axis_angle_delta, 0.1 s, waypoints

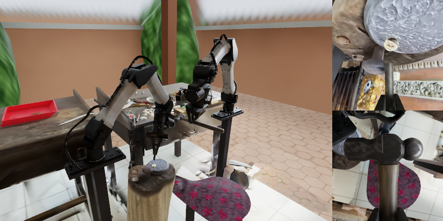R -55 -46 73, 31 2 -95, 26 -96 6, 20. L 12 124 -71, -41 46 -79, -61 -78 -14, 9. Camera -670 569 452, 75 -56 -36, -60 -80 0

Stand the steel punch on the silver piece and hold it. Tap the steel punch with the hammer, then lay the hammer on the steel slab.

right position: 0.4 -2.8 1.0; rotation: 0.53 0.13 -0.84 2.7; gripper: 0.0
left position: 0.8 -1.9 0.4; rotation: -0.56 -0.78 0.29 10.9; gripper: 0.0
